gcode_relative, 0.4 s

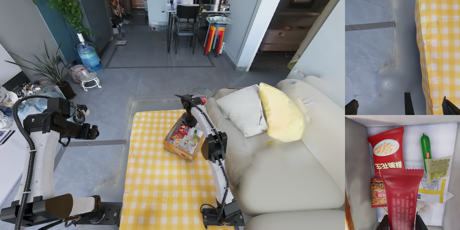R 476 -153 548, 18 -1 -98, -49 -87 -8, 28. L 270 354 726, 48 1 -88, 0 -100 -1, 92. Camera -119 -42 1275, 69 -1 -72, 1 -100 2

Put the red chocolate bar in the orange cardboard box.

T1 G91 G1 X-0.8 Y1.5 Z-33.8 A-0.7 B2.4 C0.0 S25.6
T2 G91 G1 X16.4 Y-28.7 Z-11.7 A-0.5 B-0.2 C-2.2 S91.8
